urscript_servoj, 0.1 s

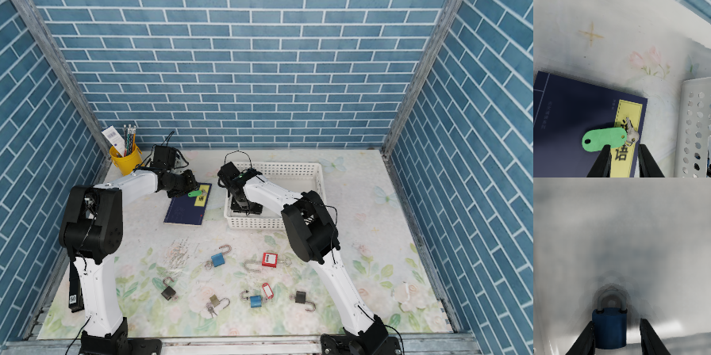R joints 38 140 116 -51 17 44, 444 -12 20, 36 -7 -93, -16 -99 2, 42. L joints -8 122 85 -20 15 -27, 508 188 59, 50 -33 -80, 13 -89 44, 25. Camera -130 -51 868, 64 -2 -77, -1 -100 1
servoj([0.6648, 2.4401, 2.0172, -0.8845, 0.2984, 0.7759]) # right
rq_move(139) # right
servoj([-0.1406, 2.1248, 1.4803, -0.3420, 0.2617, -0.4776]) # left
rq_move(186) # left

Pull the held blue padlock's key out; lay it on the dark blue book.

servoj([0.6650, 2.4340, 2.0234, -0.8954, 0.2981, 0.7834]) # right
rq_move(138) # right
rq_move(182) # left
